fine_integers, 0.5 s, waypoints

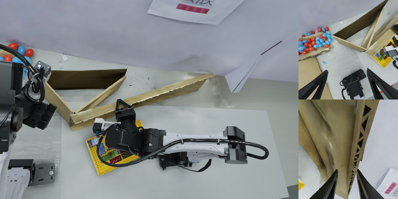R 206 -13 165, 88 8 -46, 44 24 87, 41. L 185 264 287, 38 -22 -90, -49 -87 0, 88. Camera -2 204 917, 27 -39 -88, -12 -92 38
20636,-1267,16491,13044,17484,8849,4069,18539,26359,28698,28577,-7396,6621,8829

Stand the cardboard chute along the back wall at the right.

21214,-1073,16971,13357,16922,8966,3982,18541,26355,28674,28577,-7398,6614,8864
